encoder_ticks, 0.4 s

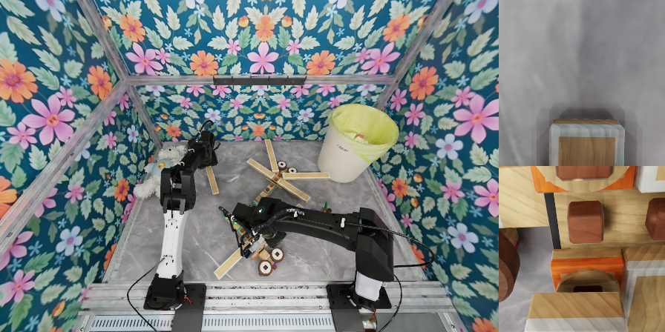R joints 64 110 87 -73 15 -66, 185 -22 96, 17 -20 -97, 75 66 -1, 31. L joints -5 147 127 -47 -10 -24, 584 283 18, 39 14 -91, 35 -94 0, 40. Camera -46 62 799, 62 0 -78, 0 -100 0
2778,3297,3042,1222,2213,1298,31,1987,3724,3492,1513,1940,1776,40

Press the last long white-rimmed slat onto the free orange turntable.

2775,3284,3036,1239,2216,1295,0,1990,3735,3501,1519,1945,1785,40
